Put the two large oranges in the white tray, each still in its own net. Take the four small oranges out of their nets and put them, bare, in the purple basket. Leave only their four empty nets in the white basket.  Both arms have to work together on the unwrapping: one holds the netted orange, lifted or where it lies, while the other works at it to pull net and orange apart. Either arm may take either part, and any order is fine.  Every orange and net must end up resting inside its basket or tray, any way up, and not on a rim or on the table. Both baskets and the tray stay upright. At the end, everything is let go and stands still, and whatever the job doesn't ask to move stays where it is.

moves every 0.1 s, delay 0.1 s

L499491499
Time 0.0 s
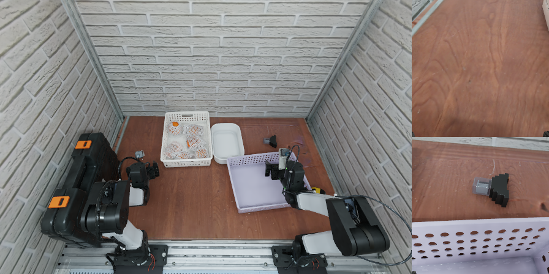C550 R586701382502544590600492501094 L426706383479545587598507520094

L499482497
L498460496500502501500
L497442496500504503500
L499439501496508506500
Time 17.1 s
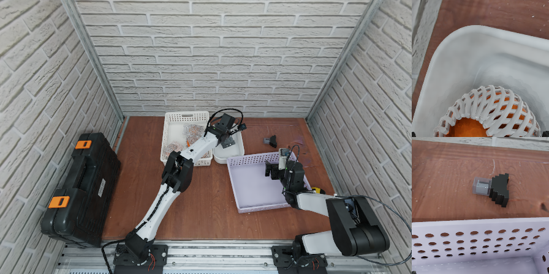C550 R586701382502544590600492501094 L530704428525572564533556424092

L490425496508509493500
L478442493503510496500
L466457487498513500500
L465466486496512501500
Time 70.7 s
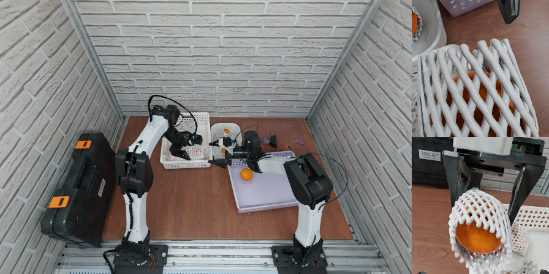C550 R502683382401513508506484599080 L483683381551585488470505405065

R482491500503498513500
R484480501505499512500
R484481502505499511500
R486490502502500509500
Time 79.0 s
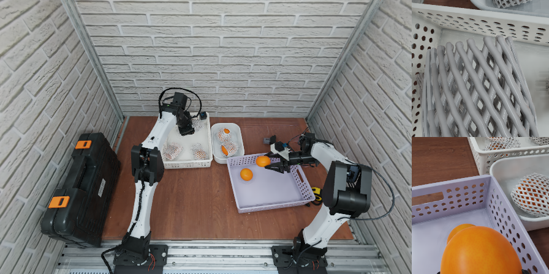C550 R567689374415549517518496598053 L481690426529587539525533409063

R499497500 L500504498
R499498500 L500504498
R499498500 L500503497
hold
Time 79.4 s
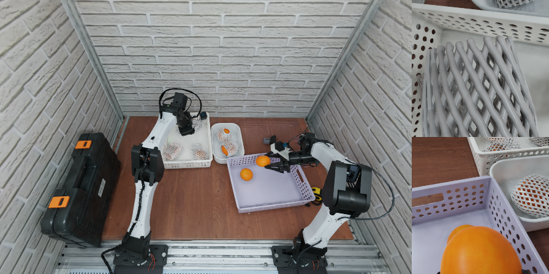C550 R567689374414548517518496598053 L481690426529587540525533409063

hold
hold
hold
hold
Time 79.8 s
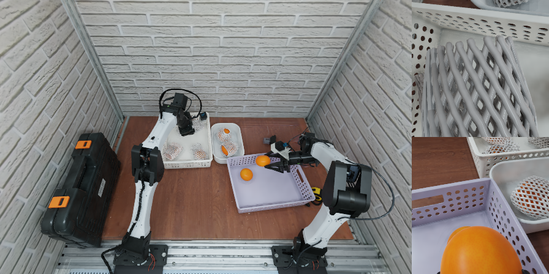C550 R567689374414548517518496598053 L481691426528588539525533409063

R500508500498501496500 L501507501
R500515500497502492500 L502516503
R501527500496504487500 L505528507
R502539499494505482500 L507535511
R502536500495505482500 L507532513
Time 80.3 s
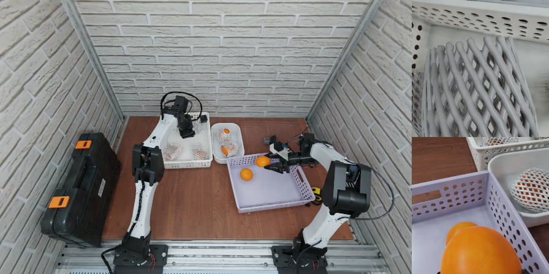C550 R567694374417553517520501598053 L482698426528588537524531408063

R503536503498505482500 L506533514
R505539505499505482500 L505532514
R505538504500504485500 L504526513
R505534505501503488500 L504522511
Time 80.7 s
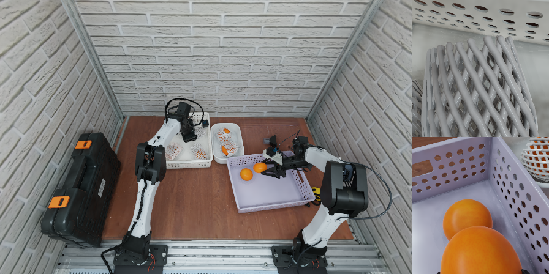C550 R567703373424563516523503597053 L484707428528588537524531408063

R505527505502503491500 L503515509
R504523504501502493500 L503510507
R503516503501501494500 L502507505
R502511503501500495500 L501505504
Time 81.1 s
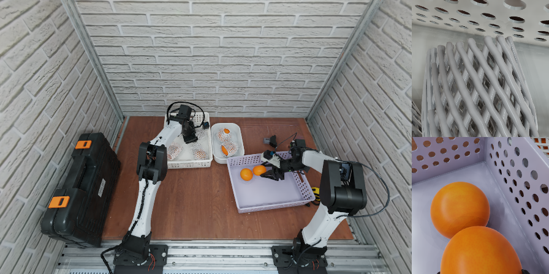C550 R568709374428567518526502597052 L485711429529588538524532408063

R501509501501500495528 L500506503500499500514
R501508500501500495528 L499506502499499500513
R501508500501500496517 L499506502500499500509
R501508500501500496500 L500504502
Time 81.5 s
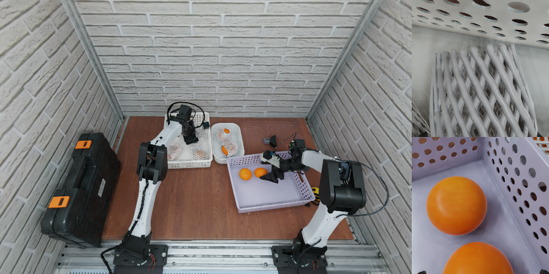C550 R568710374428567518526501597080 L485712430529588539525532409075

R501507500500500496500 L500502502
R502505500 L500502502
R502497500 L499496500
R503491499 L498490498
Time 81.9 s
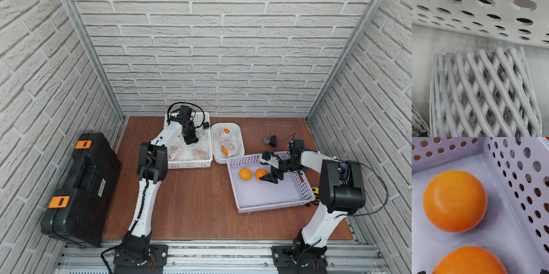C550 R568711374430569518525500597080 L485712430528588539525533409075

R505477498500501500500 L496475495
R507463499 L493460491500499501500
R507443501506504502500 L490442488500494501500
R507431501510506503500 L489423488502490501500
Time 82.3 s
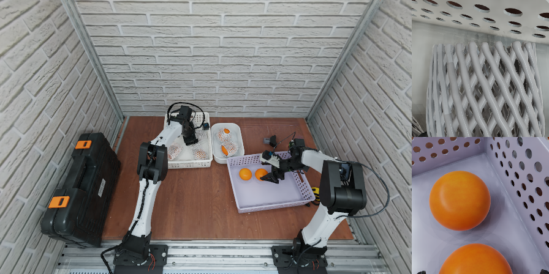C550 R569708374431570518526501597080 L484712428527589536525530408075

R504447498508505503500 L491427491504491500500
R499452498508507504500 L489435489503488501500
R494455498508509505500 L488451484500486502500
R493456497509509506500 L488464483498486503500
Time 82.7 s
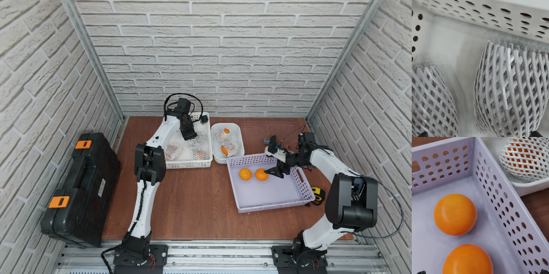C550 R571693374433568529532492594080 L482699427522589539534531411075

R482462494512510506500 L486469482497484503500
R469472492512510506500 L484469482498482503500
R467481493511510505500 L485468484500483503500
R468481499513511505500 L485468484500483503505
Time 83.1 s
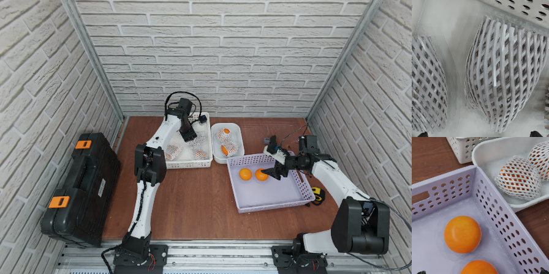C550 R561685368433562540540485591080 L478697422511593536547527416075

R469482504515514504500 L484472482499483503505
R465484502515514505500 L484478481498482504500
R463482502516515505500 L483480480497482504500
R465478505518517506500 L483479479497482504500
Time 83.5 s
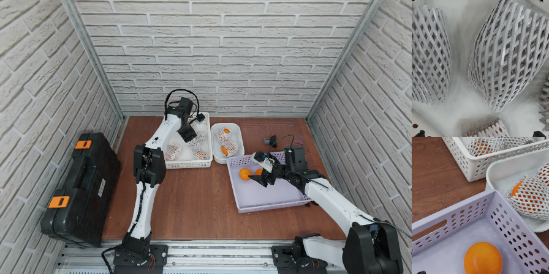C550 R550685363435559548545479587080 L476696420504594535558526423079

R466477506518518506500 L482478479497482504500
R467476507519519507500 L482477479498481504500
R468474507519519508500 L482476480498481504500
R469473507519520508500 L483474481498482504500
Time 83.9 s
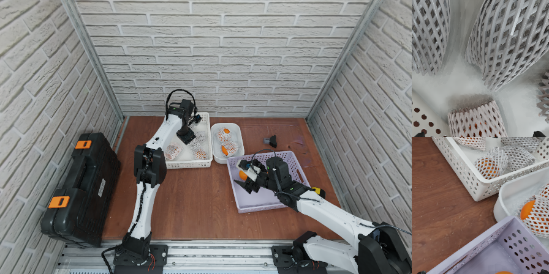C550 R536686359439553559552470580080 L472697415494596528569525432079

R468474507519520509500 L483473481499482504506
R468475506519520509500 L483476482499482504506
R469476505518520510500 L483482480497482505500
R472474506518520510500 L486482483497486504500
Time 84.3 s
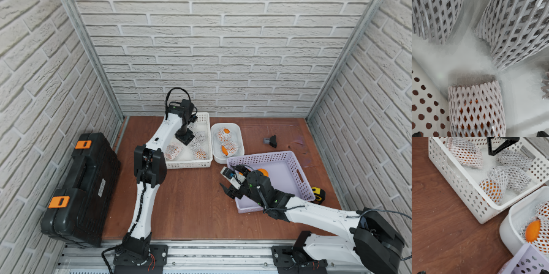C550 R521686355444544570558461571080 L468695412486596524579525444084

R477471507517519511500 L489483487498489504500
R481467509516517512500 L491491488497492504500
R483461510514514514500 L491496488497494504500
R484462509512512514500 L492498489497496503500
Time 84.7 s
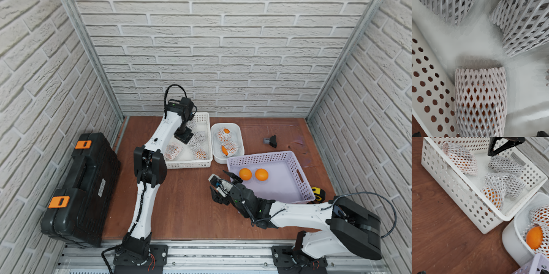C550 R513688353452536580565453560080 L466691410482596522584526453084

R488466508510510512500 L493496491497497503500
R489471507509508511500 L494496491498498503500
R491474506508507510500 L494495492498498503500
R490475505507506509500 L495495494498499502500
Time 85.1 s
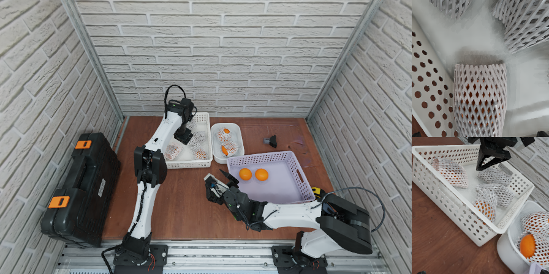C550 R509685353457528586571452552080 L466692409481596520585526455084

R489474504507506509500 L495495493498499502500
R488474503507505509500 L496494495
R490476504506505508500 L497495498
R493478504505504508500 L499494500
